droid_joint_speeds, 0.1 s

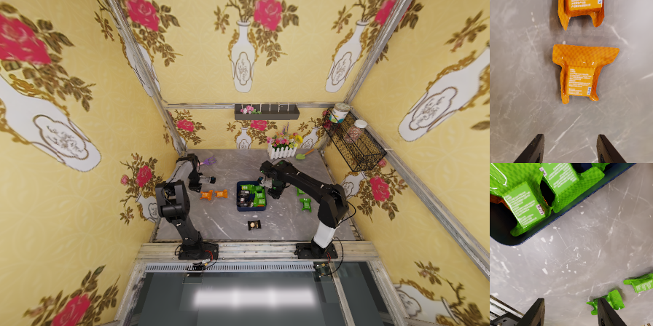R joints 38 104 90 -78 6 -19, 264 -118 129, 3 -12 -99, 84 -53 8, 44. L joints 7 105 82 -68 0 95, 333 350 92, -1 1 -100, -100 -5 1, 49. Camera -130 55 882, 64 1 -77, 0 -100 -1

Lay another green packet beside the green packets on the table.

[0.24, 0.48, 0.55, -0.20, -0.04, -0.37, 0.53, 0.00, 0.00, 0.00, 0.00, 0.00, 0.00, 0.48]
